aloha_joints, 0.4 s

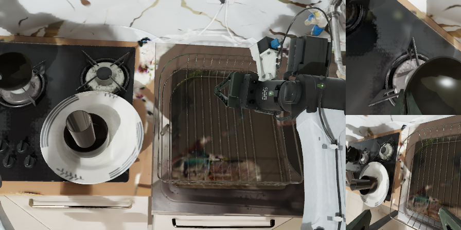R joints -5 92 99 -67 -31 2, 380 -178 281, 47 48 -74, 15 -87 -47, 92. L joints 25 128 105 -34 11 -14, 525 439 94, 58 7 -82, 49 -83 28, 4. Camera -14 2 915, 47 -6 -88, -1 -100 7
[0.433, 2.230, 1.840, -0.590, 0.185, -0.241, 0.05, -0.096, 1.611, 1.720, -1.170, -0.546, 0.031, 1.00]

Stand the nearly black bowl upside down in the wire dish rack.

[0.379, 2.160, 1.833, -0.613, 0.259, -0.235, 0.00, 0.071, 1.807, 1.737, -0.880, -0.949, 0.333, 1.00]
